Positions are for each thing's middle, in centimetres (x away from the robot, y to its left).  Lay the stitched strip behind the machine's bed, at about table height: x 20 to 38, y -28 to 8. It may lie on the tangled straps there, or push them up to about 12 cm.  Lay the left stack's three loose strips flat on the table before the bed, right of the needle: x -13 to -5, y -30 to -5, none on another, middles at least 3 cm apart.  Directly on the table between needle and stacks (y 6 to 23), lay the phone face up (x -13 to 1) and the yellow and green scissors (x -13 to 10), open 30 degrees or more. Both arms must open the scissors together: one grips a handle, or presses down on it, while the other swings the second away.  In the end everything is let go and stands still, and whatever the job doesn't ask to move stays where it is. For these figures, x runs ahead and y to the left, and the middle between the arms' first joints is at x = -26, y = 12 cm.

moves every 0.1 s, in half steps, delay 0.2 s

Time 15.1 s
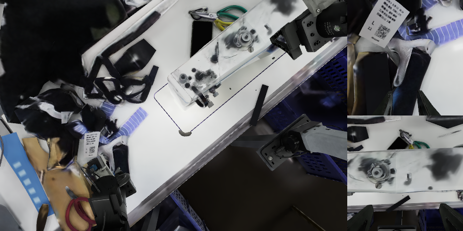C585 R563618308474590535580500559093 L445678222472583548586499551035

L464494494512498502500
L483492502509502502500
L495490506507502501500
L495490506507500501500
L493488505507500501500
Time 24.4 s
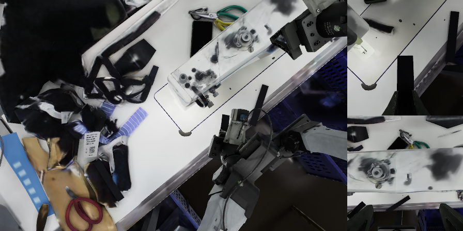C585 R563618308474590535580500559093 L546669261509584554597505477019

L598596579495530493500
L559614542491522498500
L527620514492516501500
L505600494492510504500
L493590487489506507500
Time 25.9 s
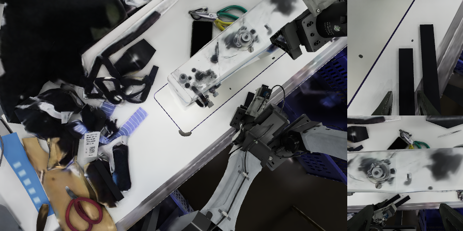C585 R563618308474590535580500559093 L562692272520584551593500463035

L497496503
L497496503
L499496502
L497496503
L499496502
L499496502
L500496503
L500496503
L500494503
L500494503
L502494501
L502476501
L502456501
R503516487503490497492 L490420490501498498500
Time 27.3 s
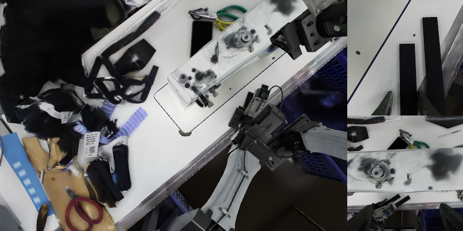C585 R563618308474590535580500559093 L561692271519585549593501463035

R504532473505480494492 L482386481504494498500
R509564448507460488480 L449382451507488501500
R511580432513444484483 L421392426510480503500
R508594419517430483476 L394424405507474508500
R501598419519424482483 L384454401505470509500
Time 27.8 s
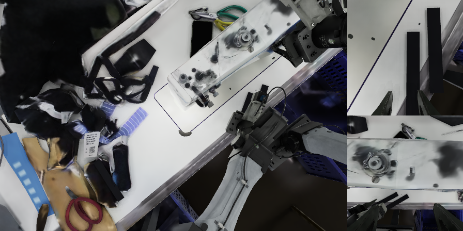C585 R565628302474591534572495569069 L552682263513588546594504466035

R497600421519420482477 L375470410505468507500
R493602425519418482484 L369472417505466504500
R490600433522418482478 L361470434508462499500
R486600437524418483485 L351472446509460495500
R481596447525420484481 L345478457511458493500
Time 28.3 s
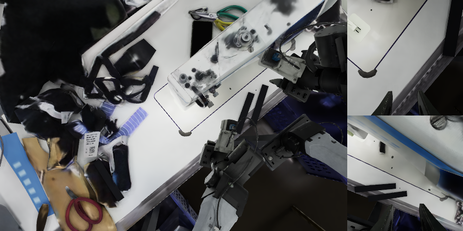C585 R565649287469589532532478592029 L526679242498590544598511483035

R479594452527420486487 L345484463509458492500
R475590461527422486485 L345488470509460492500
R471588466528424487491 L346492471510462490500
R463580475530424488500 L349496471510464490500
R461580481531426487500 L354498467510466490500
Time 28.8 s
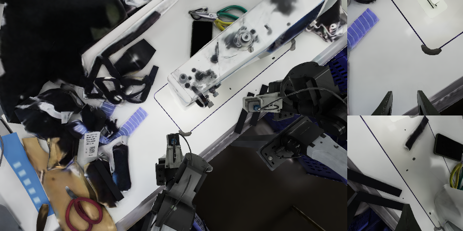C585 R560667279458585532483459589000 L491677235487588545599507515035

R454572494534426486500 L356500466513468493500
R452574500535428485500 L358500465517470495500
R450566508535432485500 L368500463517472498500
R450560511533436485500 L376502462518474499500
R461544510526448487500 L410502468516484500500
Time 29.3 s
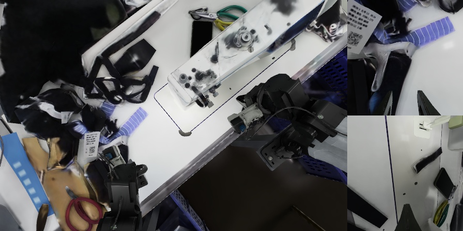C585 R548680281448579533448440560000 L456677229476585548589500545035

R473534501517458488500 L438500475512490502500
R485520493511470493500 L476500488507500501500
R493514489504480495500 L495498493506504499500
R497508487503488497500 L505498497506506499500
R499506489501492498500 L507496498504504501500
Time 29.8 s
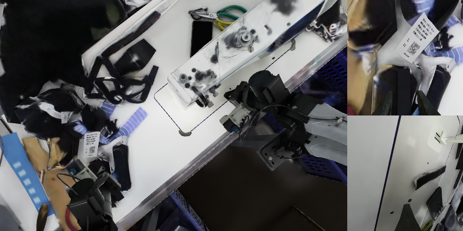C585 R542686284446579530432438540000 L441677225470582549583497555035

R499506492500494500500 L507496498504504501500
R501506493 L506496499
R501506493 L506496499
R501506493 L504498498
R499502494
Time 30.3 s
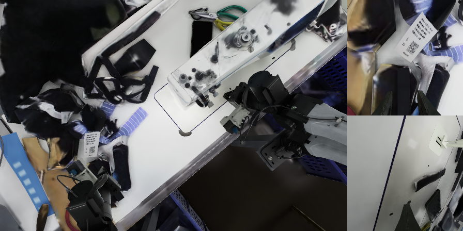C585 R542687283445579529431438537000 L442677225470581551584496554035

hold
hold
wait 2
R492502507502500504500
R484504513504500508500
R471510520504500511500
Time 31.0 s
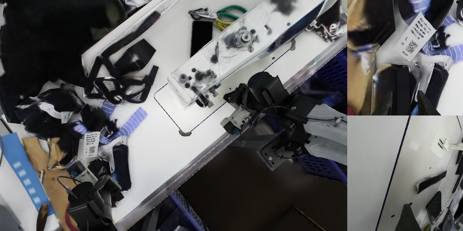C585 R541686283443577530432436536000 L442677224471580552584496554035

R466516524504502514500
R459520529504504514500
R459524529501506511500
R468530520498506506500
R476532517497506503500
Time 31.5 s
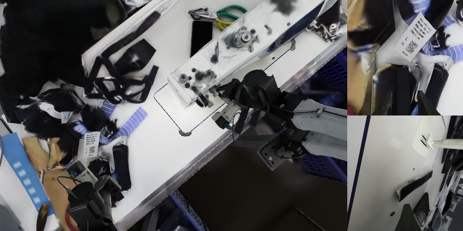C585 R532688290435567535440426530000 L442677224471580552584496554035

R486526514
R494524511497504500500
R498514509
R502510507
R503508505497504497500
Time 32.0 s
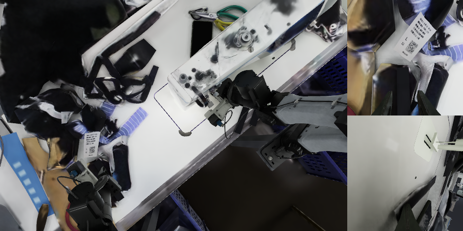C585 R528692291433566535442425530000 L442677224471580552584496554035

R505508504497504497500
R505508504497504497500
R505508504497504497500
R505508504497504497500
R503506503
R503506503
R503506503
R502506501
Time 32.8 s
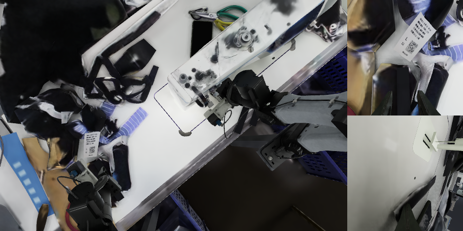C585 R528693291433565535442424531000 L442677224471580552584496554035

R503506500
R503504500
R504504501
R504504501
R503504500
R503504500
R503504500
R503504500
R503504500
R504508498
R504514498
R513516490495502493500
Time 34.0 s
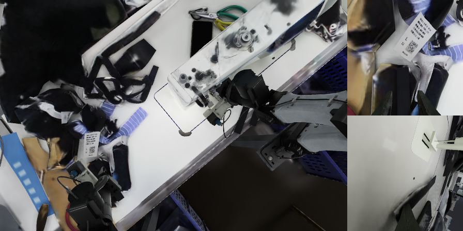C585 R528693292433565535442424531000 L442677224471580552584496554035

R522516482492500488500
R538514469489500481500
R551514459487500474500
R560514448487500469500
R559516442485498467500
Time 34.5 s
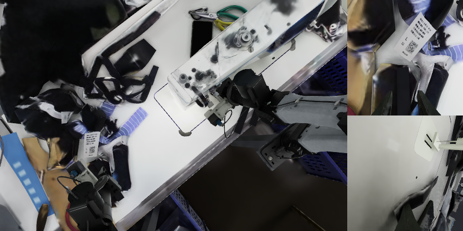C585 R531693289437571532438430535000 L442677224471580552584496554035

R558516441485498467500
R556516440485498467500
R548516444487498472500
R542516451489500476500
R530516465493500484500
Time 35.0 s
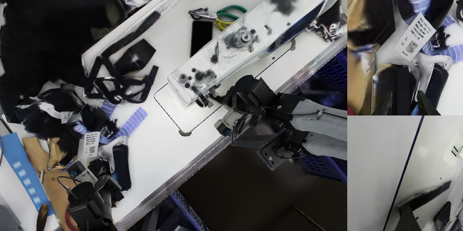C585 R540693279454586524424448540000 L442677224471580552584496554035

R522516476495500491500
R517516483497500495500
R517516483497498495500
R517516483495498493500
R517516483494498495500
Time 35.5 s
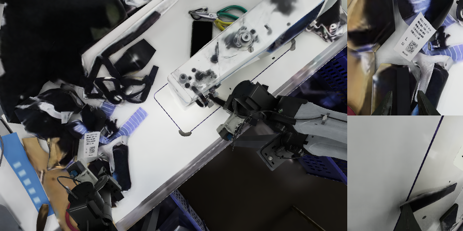C585 R542693277459588523422452541000 L442677224471580552584496554035

R515514484495498496500
R515514484495498496500
R515516484495498496500
R514514486495498496500
R514516486494498495500
R514514486494498495500
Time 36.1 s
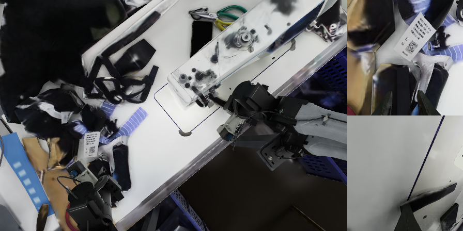C585 R543693276459588524423452542000 L442677224471580552584496554035

R514514486495498496500
R513514484495496496500
R513514484495498496500
R513514484495498496500
R514516486494498495500
R511514486495496496500
R511514486495496496500
R511514486495496496500
R506494492497496497500
R500476500499496502500
R483468512504496511500
R459462529510496523500
R454470532511496527500
R454480532513496528500
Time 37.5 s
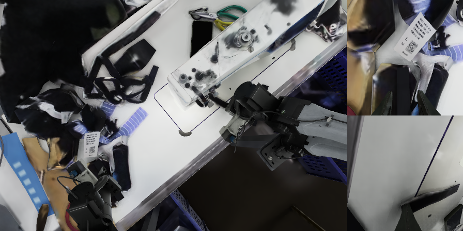C585 R544693276460589522421455542000 L442677224471580552584496554035

R467504519509496520500
R474520513506496515500
R484514507504496508500
R500512500
R510510488497496495500
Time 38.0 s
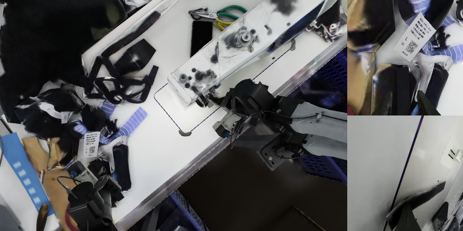C585 R537693280448581528429441538000 L442677224471580552584496554035

R515508479495496491500
R518508458491494482500
R522512441489492476500
R508512432489490478500
R496510432490486484500
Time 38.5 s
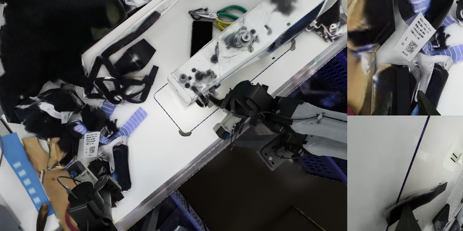C585 R539693276454586524423448538000 L442677224471580552584496554035

R480506435490484490500
R470506435491482492500
R463506434491478495500
R459506433491478498500
R455506435490476500500
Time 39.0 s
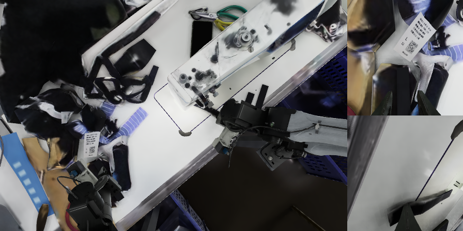C585 R535693265460590519415456529000 L442677224471580552584496554035

R449504436489476501500
R445504435487474503500
R443506434486474504500
R445506435486474504500
R448504437486476504500
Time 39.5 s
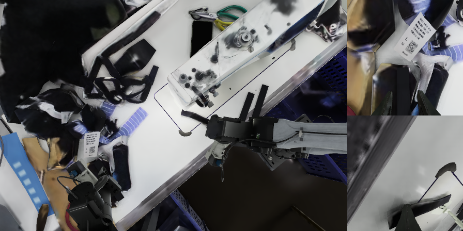C585 R526693256459590516411457517000 L442677224471580552584496554035

R465506451486480502500
R481508459486486502500
R494512467484488500500
R494510467484488500500
R495510468486488499500
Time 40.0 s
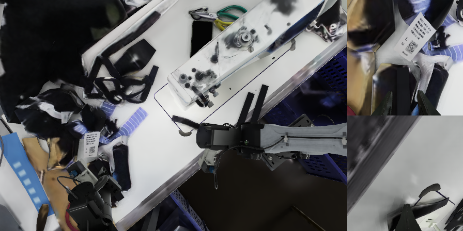C585 R521693253458590514411456512000 L442677224471580552584496554035

R495510468486488499500
R495510468484488500500
R492508468486488502500
R495510468486488499500
R495510468486488499500
R495510468484488500500
R492508468486488502500
R495510468484488500500
R499492476487506507500
R503472484487524513500
R504468501494542526500
R495460529502556542500
R484466549511560547500
R478474556515562545500
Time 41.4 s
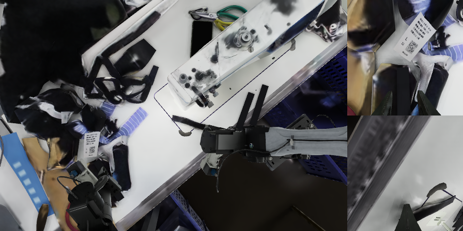C585 R525694252454587519418451529000 L442677224471580552584496554035

R475490547511546534500
R478508536508532522500
R484508523504518514500
R496506512502510504500
R498506493
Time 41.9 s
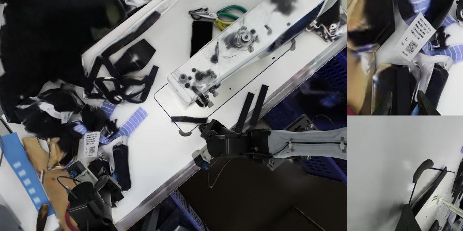C585 R521693259446576536436435541000 L442677224471580552584496554035

R490504477497500497500
R483504463495498493500
R474504446491494492500
R467504430485492496500
R462504420481490498500
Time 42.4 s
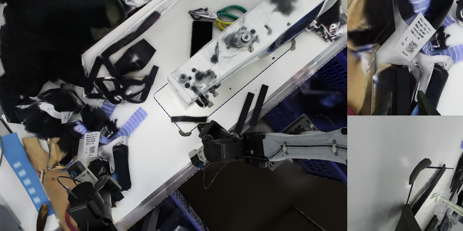C585 R520693258451576542435436541000 L442677224471580552584496554035

R461504417477490497500
R458504415475488496500
R460504416474488497500
R461504417476488498500
R469484434476490501500
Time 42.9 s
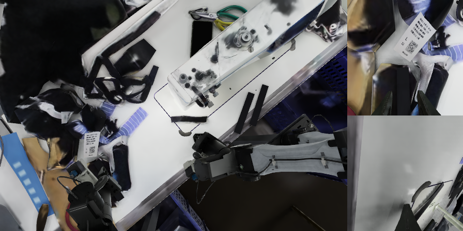C585 R516693248454579540431440540000 L442677224471580552584496554035

R476464447478492502500
R473438460467508512514
R462410467459526526506
R445396476453544539511
R431390483450558549508
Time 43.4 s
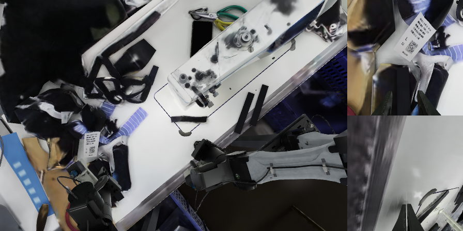C585 R519692243463586534427450547008 L442677224471580552584496554035

R435402491449564551514
R440412498448568548508
R442424499447568547509
R440430501447568547506
R439442502447568547509
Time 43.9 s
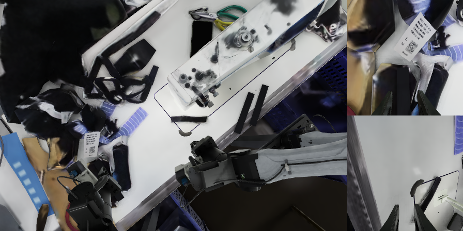C585 R515683243460587528460456580025 L442677224471580552584496554035

R436448503445570549506
R435460504445570549511
R441476506445570543508
R448494510448566535500
R458512510451562529500
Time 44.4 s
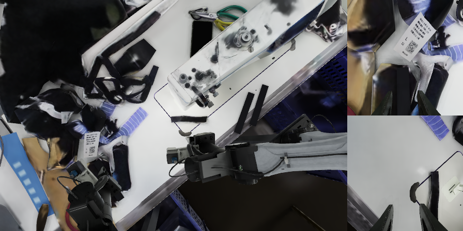C585 R508681245453585523507478597042 L442677224471580552584496554035

R465510508460550524500
R469502506467538522500
R469488503478524521500
R472480503486514517500
R473476501493508515500
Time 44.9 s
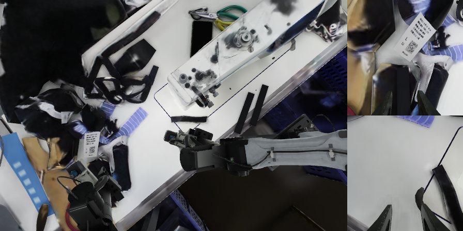C585 R506687246452586519538501593042 L442677224471580552584496554035

R472474503496504515500
R472474503496502515500
R472474503497502513500
R478478502497502510500
R480480502498500509500
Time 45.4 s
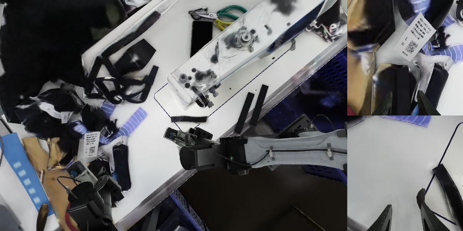C585 R505687247451585518540504591042 L442677224471580552584496554035

R482480501499500507500
R486482499499500507500
R487484497501500506500
R491488498
R493490499
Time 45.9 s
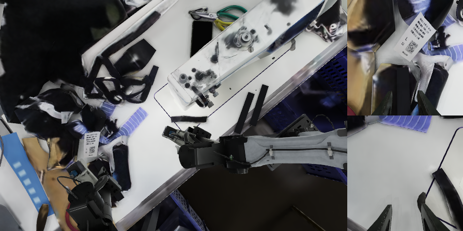C585 R504685247449584518541506591042 L442677224471580552584496554035

R498494499
hold
hold
hold
hold
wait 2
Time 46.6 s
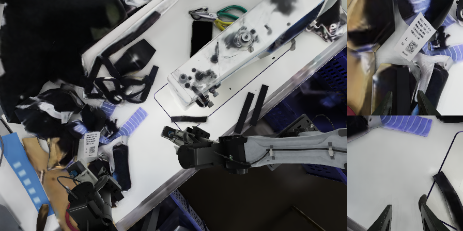C585 R503684247448583518541506591042 L442677224471580552584496554035

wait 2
R497496500509498492500
R493492499518498487500
R483484502533494475491
R482490503544492464491
R488502518553492453488
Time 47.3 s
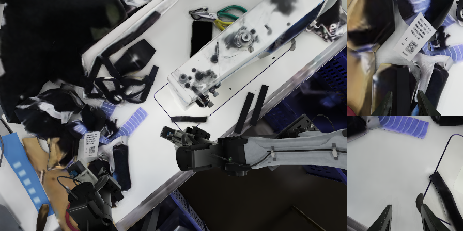C585 R502681247453585523541497591038 L442677224471580552584496554035

R489506532556492450492
R497514552555492447482
R503522564552492445485
R512532574548494444482
R514538581542494444489
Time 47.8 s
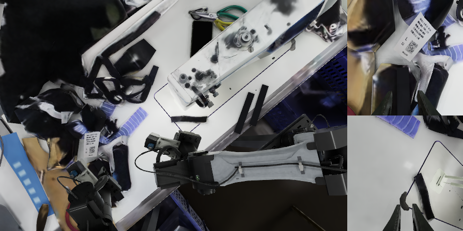C585 R503680253484585550527455585012 L442677224471580552584496554035

R515536577532498454500
R514532565525498463500
R510524539516496477500
R506518521510496485500
R504516511506496489500
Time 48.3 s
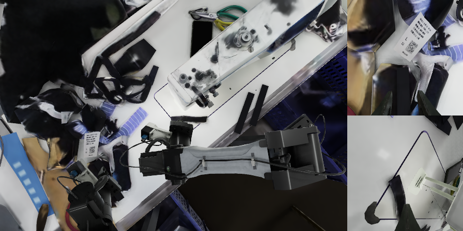C585 R505685265505576565512435575000 L442677224471580552584496554035

R505518509505498491500
R507518508503498490500
R507520508503498490500
R505518507502500491500
R503510505
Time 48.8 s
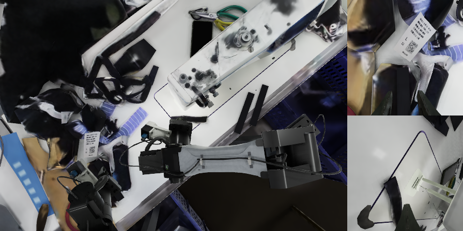C585 R505685265506575566509434574000 L442677224471580552584496554035

hold
hold
hold
hold
hold
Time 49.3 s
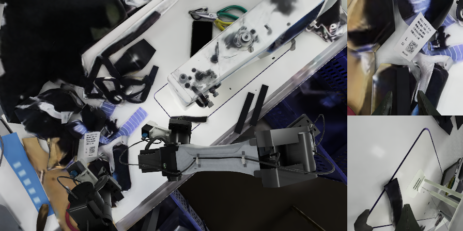C585 R506687266508574567508433574000 L442677224471580552584496554035

R500516503
R501530506
R502544507
R508550506
R516540505
R519528502501498493500
R511514486498502496500
R508514471494508498500
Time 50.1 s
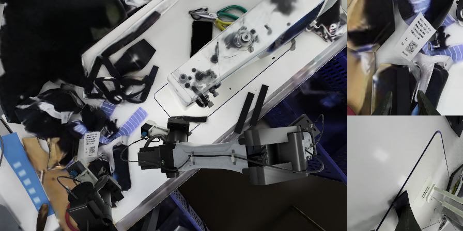C585 R504693267507574567508433574000 L442677224471580552584496554036

R500514449490512500500
R493514433486516504500
R487516417484520507500
R487516415482522509500
R485516416482524509500
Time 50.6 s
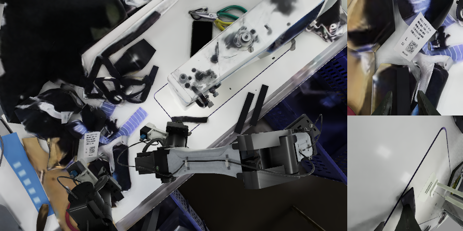C585 R504693261513575565510434574000 L442677224471580552584496554036

R487512417481524511500
R487512423482522509500
R491510428484522507500
R499486448488516506500
R502458466491512505500
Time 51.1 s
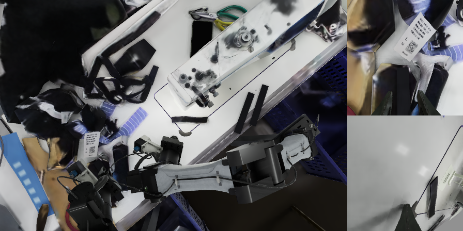C585 R500693248518580558521440577000 L442677224471580552584496554036

R501430480485504519500
R494410485478496534500
R496410492470488547514
R501424496464482554514
R514460501465478549516
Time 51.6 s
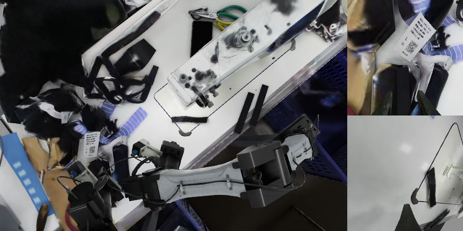C585 R498681245500587548532454583009 L442677224471580552584496554036

R524488502466474542507
R531510494467472538517
R533518488466470536515
R537524483467470535514
R536528480468470533508
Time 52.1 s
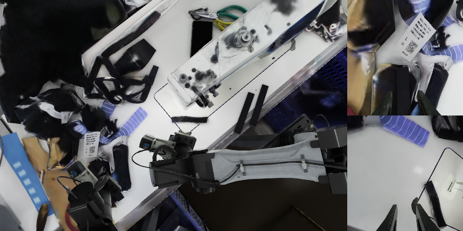C585 R497680247464588530533482592034 L442677224471580552584496554036

R534524476473474524500
R530520475477478515500
R520508475482482509500
R513498477488488506500
R508492481491490505500
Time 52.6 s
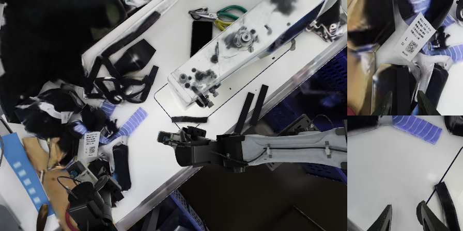C585 R501685247447584514525499597042 L442677224471580552584496554036

R507490485493492505500
R507490485493494505500
R508492486493494505500
R504494488495496503500
R503498493
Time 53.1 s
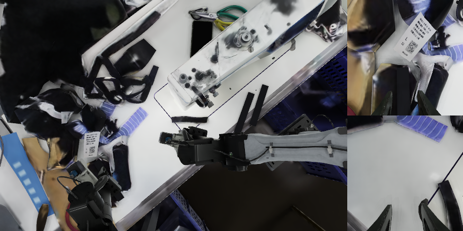C585 R502684245446583511522502597042 L442677224471580552584496554036

R502500494
hold
hold
hold
hold
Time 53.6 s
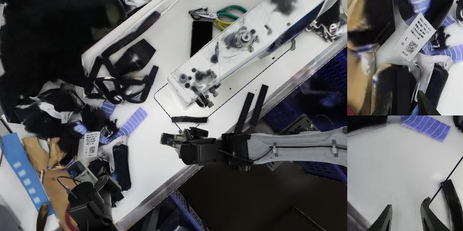C585 R502684244445583509521503598042 L442677224471580552584496554036

R495502503505496491500
R489506504509490482500
R472504509515482469500
R457504515520474459500
R456508523522466451500
R459508531520462447500
R464506538517458447500
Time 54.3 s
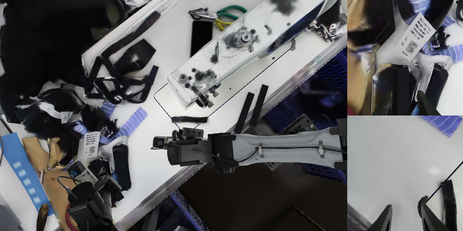C585 R502686246468594511509491599042 L442677224471580552584496554036

R468506543514456447500
R475504550510454446500
R482504557507452444500
R490504564503454446500
R493506566500456449500
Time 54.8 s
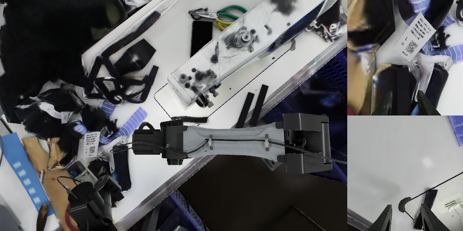C585 R500685253508599513479489597042 L442677224471580552584496554036

R496508556499462460500
R496510546498470470500
R496510530501480483500
R495512519502486491500
R497514513502492494500
